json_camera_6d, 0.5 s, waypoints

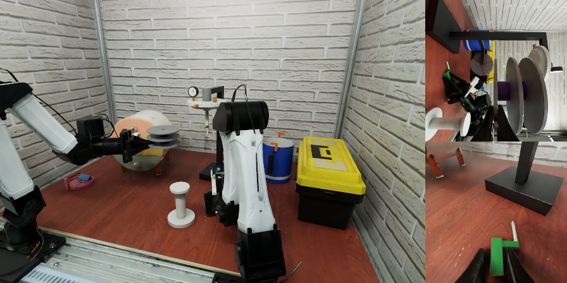R 8 197 813, -21 7 98, 97 -8 21, 28. L -212 9 780, 98 -6 19, 0 -95 -31, 4. Camera 462, 0 -95 -32
{"right": {"position": [0.008, 0.197, 0.813], "rotation": [-0.088, -0.995, 0.050, 0.974, -0.076, 0.212], "gripper": 0.028}, "left": {"position": [-0.212, 0.009, 0.780], "rotation": [-0.201, -0.304, 0.931, 0.003, -0.951, -0.310], "gripper": 0.004}}

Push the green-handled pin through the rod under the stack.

{"right": {"position": [0.009, 0.198, 0.813], "rotation": [-0.085, -0.995, 0.057, 0.976, -0.072, 0.205], "gripper": 0.000}, "left": {"position": [-0.212, 0.009, 0.780], "rotation": [-0.201, -0.303, 0.932, 0.005, -0.951, -0.308], "gripper": 0.000}}
